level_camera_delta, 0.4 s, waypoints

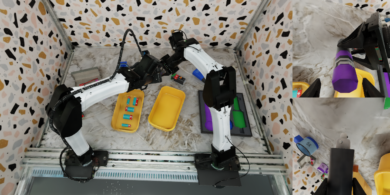R 63 717 573, -53 85 9, 61 45 -66, 38. L 21 656 506, 32 69 65, 94 -33 -10, 64. Camera 842, -2 87 50, 100 2 0

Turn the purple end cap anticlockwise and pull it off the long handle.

R500500500500500500483 L507505507500501499460
